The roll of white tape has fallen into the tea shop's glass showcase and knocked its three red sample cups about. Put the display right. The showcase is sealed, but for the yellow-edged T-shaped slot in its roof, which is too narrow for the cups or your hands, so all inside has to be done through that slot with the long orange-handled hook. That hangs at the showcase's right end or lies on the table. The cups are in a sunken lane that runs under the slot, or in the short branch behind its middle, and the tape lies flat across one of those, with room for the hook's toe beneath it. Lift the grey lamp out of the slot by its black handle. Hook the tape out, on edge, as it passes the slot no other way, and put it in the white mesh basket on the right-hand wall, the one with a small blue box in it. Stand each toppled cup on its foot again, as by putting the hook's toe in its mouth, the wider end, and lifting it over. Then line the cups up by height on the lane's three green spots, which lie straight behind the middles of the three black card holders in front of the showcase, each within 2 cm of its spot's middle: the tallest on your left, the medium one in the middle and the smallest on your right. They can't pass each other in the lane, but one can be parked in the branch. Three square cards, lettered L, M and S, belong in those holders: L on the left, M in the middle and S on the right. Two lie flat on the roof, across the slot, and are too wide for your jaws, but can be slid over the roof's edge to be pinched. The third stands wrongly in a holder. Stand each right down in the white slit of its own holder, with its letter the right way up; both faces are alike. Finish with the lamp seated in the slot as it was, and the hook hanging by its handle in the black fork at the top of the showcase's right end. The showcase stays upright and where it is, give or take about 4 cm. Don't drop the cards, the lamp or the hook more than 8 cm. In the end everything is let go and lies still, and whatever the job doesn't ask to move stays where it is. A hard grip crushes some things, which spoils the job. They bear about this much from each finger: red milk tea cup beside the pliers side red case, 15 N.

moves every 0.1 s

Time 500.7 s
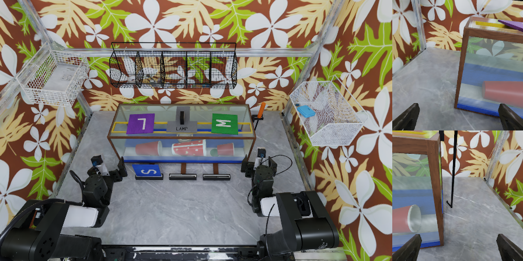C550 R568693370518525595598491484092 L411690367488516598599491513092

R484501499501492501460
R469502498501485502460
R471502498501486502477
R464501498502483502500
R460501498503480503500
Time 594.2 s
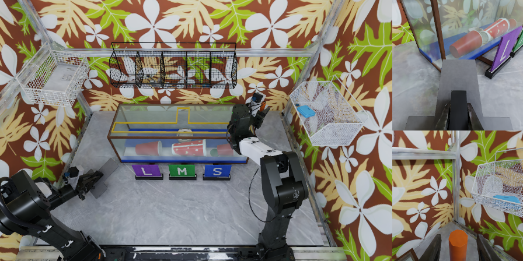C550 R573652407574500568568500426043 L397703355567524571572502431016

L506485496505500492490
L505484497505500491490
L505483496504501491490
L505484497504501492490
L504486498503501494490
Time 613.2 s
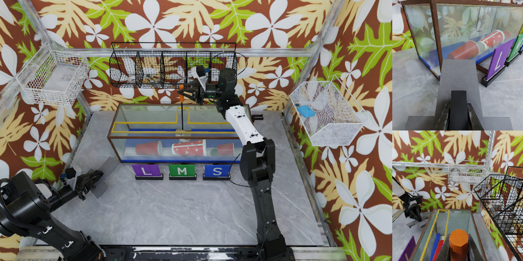C550 R485631410400496503503496600018 L399699354568516572573499431016

R511486511498506504490
R509485514498509503490
R508484516498512503490
R505483516498515501490
R503481514498517499490
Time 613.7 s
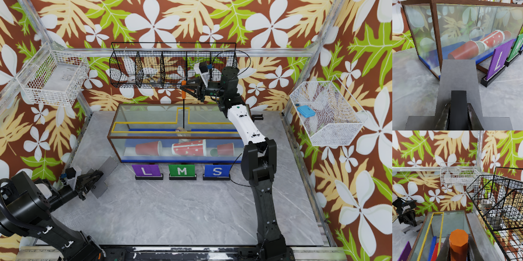C550 R488629414401495512512501599017 L399699354568516572573499431016

R501480513498519498490
R499480512499521497490
R497483513499523496490
R493486512498524495490
R494490514497526495490
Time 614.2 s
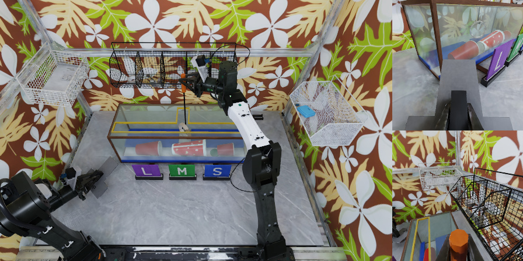C550 R487623417407501536536503593017 L399699354568516572573499431016

R497492515497527495490
R501491516497529495490
R504490516498530496490
R507489515498530497490
R508487513499530498490
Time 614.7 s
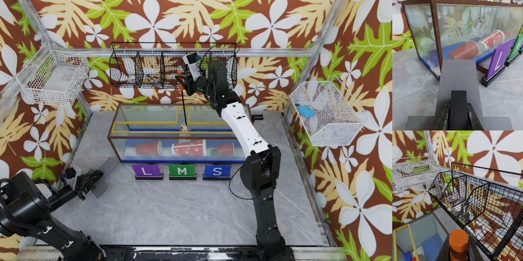C550 R484622420423511563563504577018 L399699354568516572573499431016

R511486512500530499490
R513485510501530500490
R515483508502530501490
R517482506502530502490
R516482502502529503490
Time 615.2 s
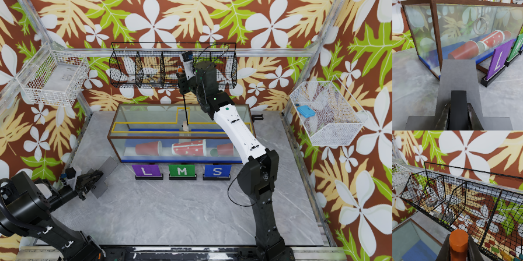C550 R486620421447514584585501553018 L399699354568516572573499431016

R514483499502528503490
R512483496503526503490
R512480494504524504490
R512477492505521505490
R513474490506518506490
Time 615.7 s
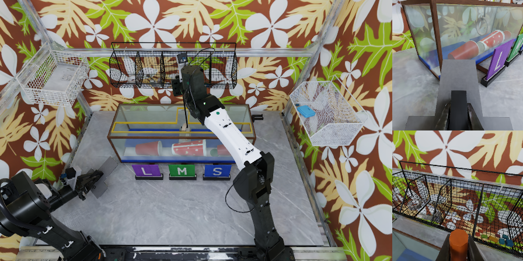C550 R486619418470516594595498530018 L399699354568516572573499431016

R512474493506513506490
R510478496505508506490
R507484500504505505490
R504489501503504504490
R503489501503503504490
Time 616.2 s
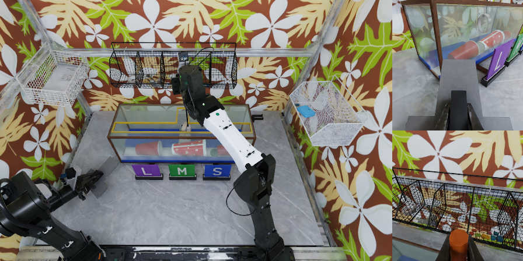C550 R489616417478514596597499523018 L399699354568516572573499431016

R502489501504502504490
R500489501504501504490
R499491501503501504490
R499493501502501503490
R499495500
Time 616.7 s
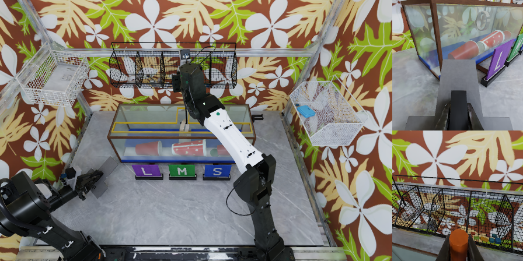C550 R490612417479510597598502521018 L399699354568516572573499431016

R497500501
R497506502
R497507502
R498507502
R498507502
R498507502
R498507502
R498507502
R493505501499491499490
R489504500499483499490
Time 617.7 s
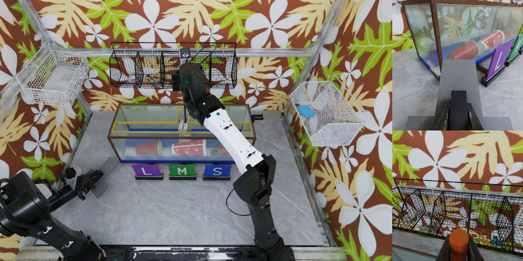C550 R488611416477509597597503523018 L399699354568516572573499431016

R487502499499476498490
R488500497500473498490
R494493495501479498490
R497489493502484499490
R500482488504490499490
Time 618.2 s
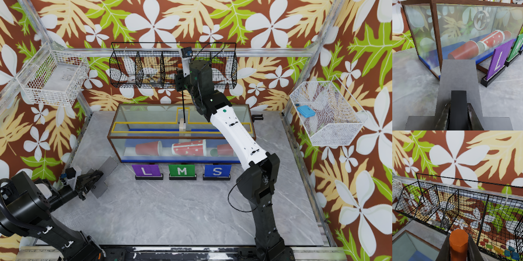C550 R486613418456510589590503544018 L399699354568516572573499431016

R504476485505495500490
R506464480507497501490
R510454475509498502490
R513443470512499503490
R514435466513499504490
